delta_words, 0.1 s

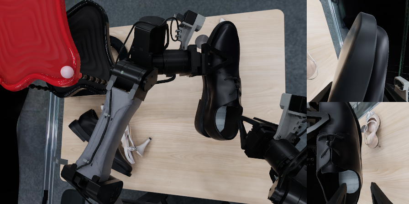R 2 628 16, -50 60 62, 69 71 -14, 40. L -59 629 160, 87 48 6, 49 -86 -15, 69. Camera 867, -34 94 10, 94 34 0

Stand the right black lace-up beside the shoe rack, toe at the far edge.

R left 3 down 22 away 15 tipnear 1 cw 1 tipleft 1 close 1 L close 41
